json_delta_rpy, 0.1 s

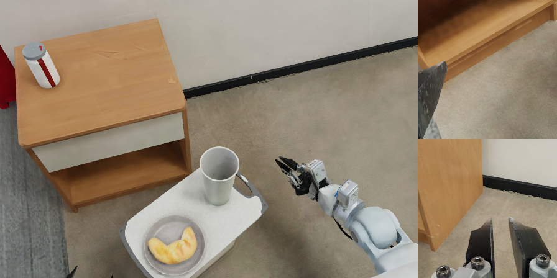R 517 -282 210, 91 30 -28, 33 -94 5, 13. L 408 256 169, 84 -43 -34, -51 -83 -22, 85. Camera 92 77 1134, 51 -18 -84, -34 -94 0

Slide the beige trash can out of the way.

{"right": {"position": {"x": -0.9, "y": 3.2, "z": -10.2}, "rotation": {"roll": 0.3, "pitch": 1.2, "yaw": 1.9}, "grip": 0.02}, "left": {"position": {"x": -4.5, "y": -6.1, "z": -10.5}, "rotation": {"roll": 0.9, "pitch": 0.7, "yaw": -2.0}, "grip": 0.82}}
